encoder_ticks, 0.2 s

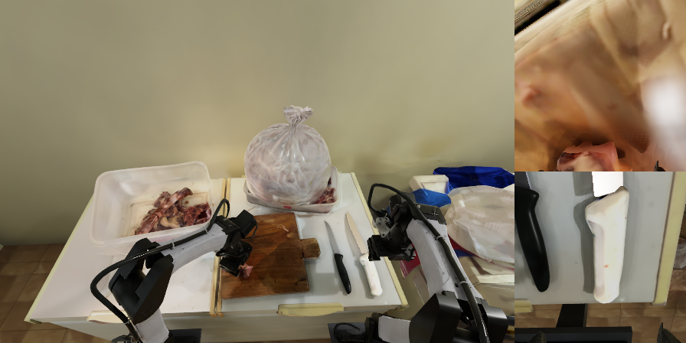R joints -16 76 64 -78 0 -14, 200 -366 152, 1 -1 -100, -2 -100 1, 64. L joints -41 103 68 -53 8 -101, 230 81 54, -5 -12 -99, 87 -49 2, 60. Camera -89 6 886, 68 0 -74, -3 -100 -3
1869,2914,2775,1162,2052,1885,64,1582,3218,2818,1448,2138,895,60

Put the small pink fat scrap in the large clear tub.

1869,2914,2775,1162,2052,1885,64,1581,3209,2841,1418,2136,895,61
